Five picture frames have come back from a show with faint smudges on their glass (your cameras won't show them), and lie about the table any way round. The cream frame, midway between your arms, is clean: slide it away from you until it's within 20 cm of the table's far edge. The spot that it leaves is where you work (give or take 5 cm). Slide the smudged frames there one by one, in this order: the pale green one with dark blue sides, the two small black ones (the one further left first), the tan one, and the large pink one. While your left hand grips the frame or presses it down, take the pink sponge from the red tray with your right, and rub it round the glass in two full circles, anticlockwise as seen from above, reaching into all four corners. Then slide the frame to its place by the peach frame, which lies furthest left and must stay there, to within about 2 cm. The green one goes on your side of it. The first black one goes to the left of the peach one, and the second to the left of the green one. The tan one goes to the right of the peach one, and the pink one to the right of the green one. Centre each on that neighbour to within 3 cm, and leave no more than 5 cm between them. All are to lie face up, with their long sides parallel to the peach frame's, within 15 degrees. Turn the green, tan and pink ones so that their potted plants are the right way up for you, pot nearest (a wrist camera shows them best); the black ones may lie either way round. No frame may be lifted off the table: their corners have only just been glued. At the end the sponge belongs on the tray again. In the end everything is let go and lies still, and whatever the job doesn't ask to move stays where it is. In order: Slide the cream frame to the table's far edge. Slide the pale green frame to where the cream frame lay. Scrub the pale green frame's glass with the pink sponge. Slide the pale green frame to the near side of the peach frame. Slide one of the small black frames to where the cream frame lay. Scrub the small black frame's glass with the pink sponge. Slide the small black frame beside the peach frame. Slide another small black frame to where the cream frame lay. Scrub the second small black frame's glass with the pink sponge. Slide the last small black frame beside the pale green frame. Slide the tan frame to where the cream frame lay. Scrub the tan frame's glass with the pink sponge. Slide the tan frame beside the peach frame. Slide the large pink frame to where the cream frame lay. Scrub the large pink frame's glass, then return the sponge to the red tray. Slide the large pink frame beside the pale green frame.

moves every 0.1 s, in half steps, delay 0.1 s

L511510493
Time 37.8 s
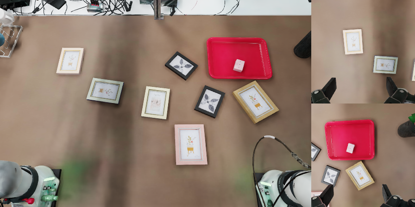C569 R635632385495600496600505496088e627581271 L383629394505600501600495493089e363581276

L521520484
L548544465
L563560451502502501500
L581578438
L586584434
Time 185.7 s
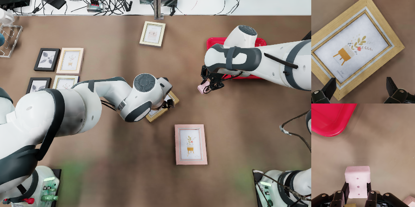C569 R558730357477596486551500414035e597590278 L499734329512599509599487509089e416600266

R628498514500506500490 L549502496485438510500
R622496512500506500490 L544502495488444509500
R597496507 L530514496492458507500
R578498505499502502490 L525526496494470506500
R546498504 L514530499498484503500
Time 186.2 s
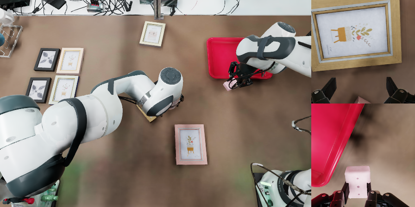C569 R589730361476596487546500411035e606588279 L509736327501600501582498557089e425610265

R530498501 L507524500
R510498499 L501508498
hold
hold
hold
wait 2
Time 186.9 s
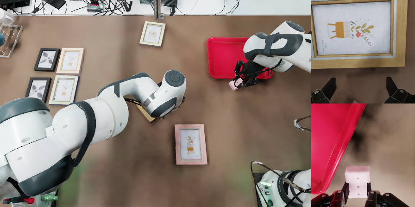C569 R595730361475596487546500411035e608588280 L511740327500600501580500561089e428614265

hold
hold
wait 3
L500510500
L500518500
L503530499
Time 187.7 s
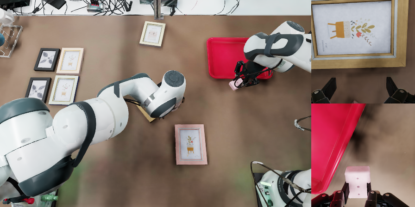C569 R595730361475596487546500411035e608587279 L511741327500600501580499560089e428614265

L504532498
L499524506
L494514515
L486508524
L483506525
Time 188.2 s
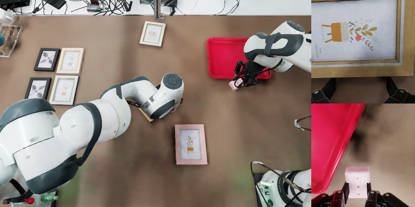C569 R595730361475596487546500411035e608587279 L509746329500600501580499561089e429617266

L475506536
L468502544
L463500548
L465498545
L468500544
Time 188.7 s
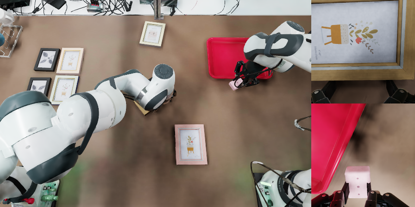C569 R595730361475596487546500411035e608587279 L501747339500600501580499561089e427617271

L467502546
L466502547
L467500546
L467500546500498500500
L469500547
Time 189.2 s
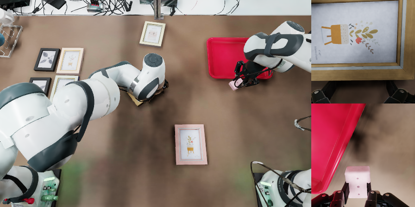C569 R595730361475596487546500411035e608587279 L492747352500600501579499561089e425616277

L469502547498496499500
L470502548498494499500
L469502549499494502500
L470500548499494502500
L469502547499492502500
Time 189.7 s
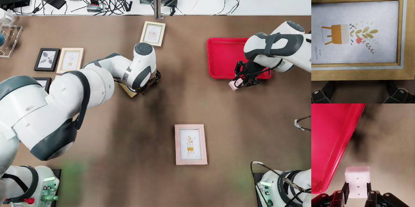C569 R595730361475596487546500411035e608587279 L483747364500600501576499565089e422618283

L468502548498490499500
L468502548498490499500
L470502548500488500500
L471502543500488500500
L474502538499488502500
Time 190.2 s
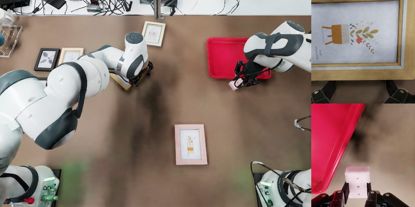C569 R595730361475596487546500411035e608587279 L474747377500600501569499572089e420620289

L481500528497490501500
L489500519
L499502506
hold
hold
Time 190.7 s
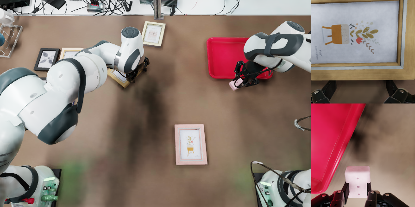C569 R595730361475596487546500411035e608587279 L470747382500600500565500576089e419622292

hold
L496502507500496500500
L491502516
L478502531500488500500
L470502540500482500500
L463500544500480500500
L465500540500480500500
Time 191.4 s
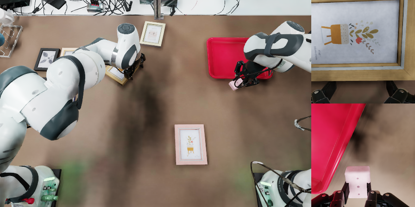C569 R595730361475596487546500411035e608587279 L465747389500600500557499582089e418624295

L464500539499480502500
L461502540499478502500
L459500539500478500500
L457500535500478500500
L456500532500478500500
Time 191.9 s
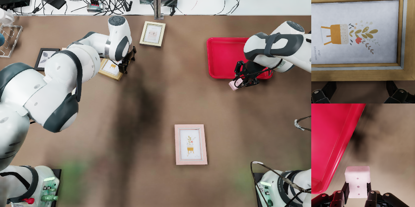C569 R595730361475596487546500411035e608587279 L454747399500600500539500592089e415627300

L456500532500478500500
L454500531500478500500
L452500528500478500500
L453500526500478500500
L452500523499478502500
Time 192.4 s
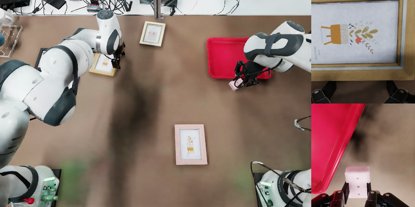C569 R595730361475596487546500411035e608587279 L442747407500600501519499598089e412628304

L455500518499480502500
L461500517500482500500
L473502510500490500500
L481502505500496500500
L493500500
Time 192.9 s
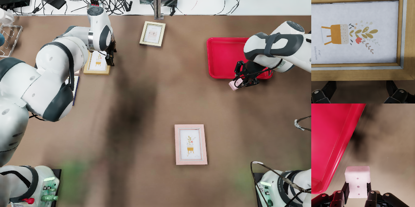C569 R595730361475596487546500411035e608587279 L432747411500600500505500600089e409628306

hold
hold
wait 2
L503486499
L507472500
L516446493500502500500
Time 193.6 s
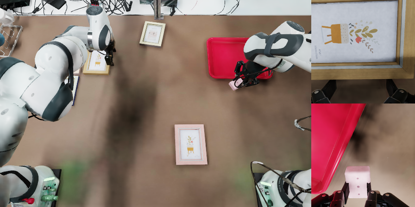C569 R595730361475596487546500411035e608587279 L432745412500600501505499600089e409627305

L521432487499506502500
L537446468499518502500
L545474454499528502500
L560500431500542500500
L572500419500554500500
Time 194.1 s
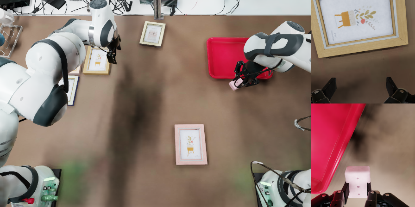C569 R595730361475596487546500411035e608587279 L442734404500600500523500597089e410619299

L584498405501560498500
L587498405503564499500
L585502404503564499500
L584500405500562500500
L585498408501562498500
